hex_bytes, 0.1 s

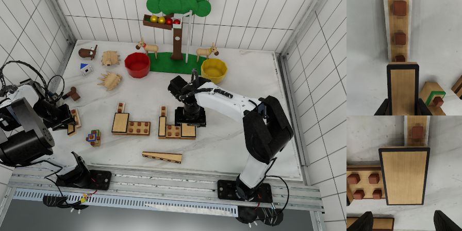R 69 764 373, -1 100 1, 100 1 -2, 70. L -415 776 378, 21 97 7, 89 -22 39, 31. Camera 847, 1 88 48, 100 -1 0

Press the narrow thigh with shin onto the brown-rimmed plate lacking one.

80080080080080080040A7FE7F383B80C806804FFF
